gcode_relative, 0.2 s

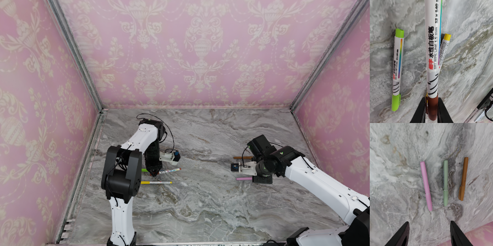R 268 -204 121, 29 -7 -95, 95 -10 30, 49. L 301 224 58, -32 2 -95, -92 -22 31, 13. Camera -93 111 891, 63 -3 -78, -2 -100 2

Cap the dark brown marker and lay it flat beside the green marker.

T1 G91 G1 X1.9 Y-23.1 Z-0.6 A0.2 B1.8 C-7.7 S50.4
T2 G91 G1 X19.4 Y18.2 Z-2.3 A1.0 B-4.7 C-6.3 S5.9
